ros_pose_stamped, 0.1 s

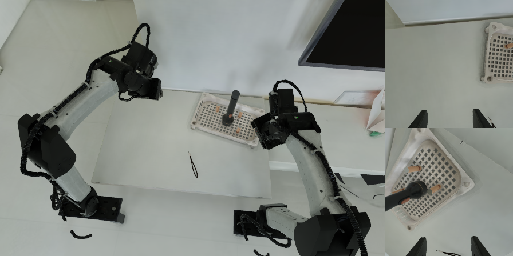R 273 -258 169, 35 10 -93, -78 -51 -35, 47. L 379 120 193, 38 -25 -89, -14 -97 21, 47. Camera -98 -47 875, 46 2 -89, 9 -100 2
right_pose: {position: {x: 0.2727, y: -0.2576, z: 0.1691}, orientation: {x: -0.860, y: 0.476, z: -0.133, w: 0.131}}
right_gripper: {position: 0.0468}
left_pose: {position: {x: 0.3794, y: 0.1198, z: 0.1931}, orientation: {x: 0.971, y: -0.050, z: 0.201, w: 0.116}}
left_gripper: {position: 0.0467}

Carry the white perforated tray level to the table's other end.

right_pose: {position: {x: 0.2771, y: -0.2462, z: 0.1588}, orientation: {x: -0.809, y: 0.549, z: -0.131, w: 0.163}}
right_gripper: {position: 0.0459}
left_pose: {position: {x: 0.3990, y: 0.0796, z: 0.1838}, orientation: {x: 0.965, y: -0.048, z: 0.208, w: 0.150}}
left_gripper: {position: 0.0459}
